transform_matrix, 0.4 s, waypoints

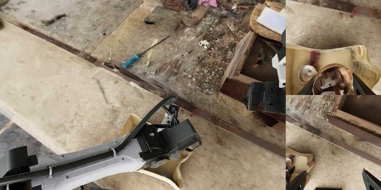R 278 -262 318, 47 2 -88, 0 -100 -2, 92. L 218 -29 129, 48 -13 -87, -23 -97 1, 56. Camera 9 2 729, 53 9 -85, 12 -99 -3
right matrix: 0.884 0.003 0.467 0.278 -0.007 -1.000 0.019 -0.262 0.467 -0.021 -0.884 0.318; gripper: 0.092
left matrix: 0.848 -0.234 0.476 0.218 -0.198 -0.972 -0.127 -0.029 0.492 0.014 -0.870 0.129; gripper: 0.056

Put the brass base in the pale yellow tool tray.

right matrix: 0.884 0.003 0.468 0.278 -0.007 -1.000 0.020 -0.262 0.467 -0.021 -0.884 0.318
left matrix: 0.854 -0.231 0.466 0.213 -0.212 -0.973 -0.095 -0.025 0.475 -0.017 -0.880 0.062; gripper: 0.035
